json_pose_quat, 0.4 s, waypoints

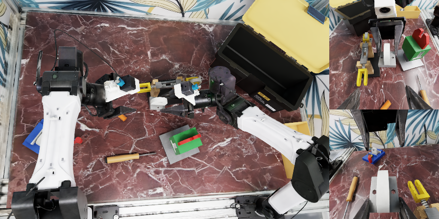R 342 68 162, -6 96 -26, 99 3 -10, 40. L 345 172 207, 7 -84 -54, -100 -9 1, 66. Camera 153 197 857, 23 -18 -96, -4 -98 17
{"right": {"position": [0.342, 0.068, 0.162], "rotation": [0.463, -0.575, -0.549, -0.392], "gripper": 0.040}, "left": {"position": [0.345, 0.172, 0.207], "rotation": [0.327, 0.648, -0.589, 0.355], "gripper": 0.066}}

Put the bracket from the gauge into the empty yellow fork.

{"right": {"position": [0.353, 0.091, 0.165], "rotation": [0.469, -0.527, -0.569, -0.423], "gripper": 0.000}, "left": {"rotation": [0.326, 0.649, -0.589, 0.355]}}
